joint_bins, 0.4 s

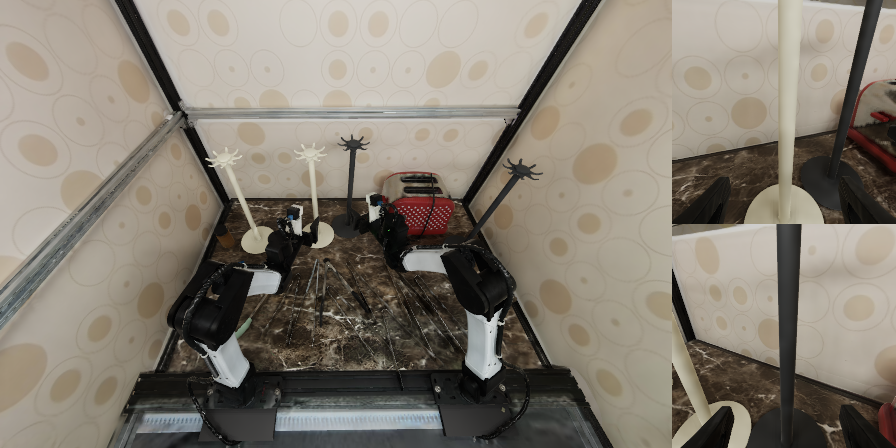R joints 28 120 66 52 0 -1, 522 -37 193, 89 45 -3, 45 -89 -1, 76. L joints -18 103 42 61 0 0, 469 156 197, 95 -30 -1, -30 -95 1, 76. Camera -54 65 795, 64 -2 -77, -1 -100 1

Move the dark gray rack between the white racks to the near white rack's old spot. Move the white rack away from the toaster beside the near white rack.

128 155 175 108 127 129 168 126 154 166 117 124 128 169
